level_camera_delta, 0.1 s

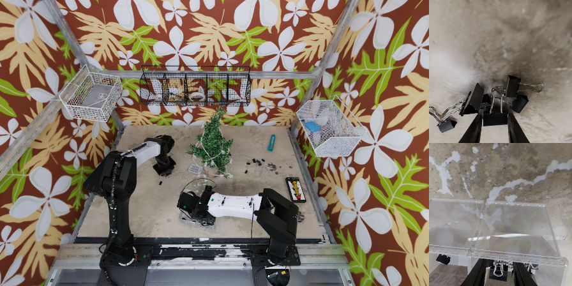R -44 844 276, -4 96 26, 99 8 -15, 30. L -254 874 500, -1 100 -2, 76 2 65, 25. Camera 891, 0 77 64, 100 0 0

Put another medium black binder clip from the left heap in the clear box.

R503491496500500500499 L502491498500500498486
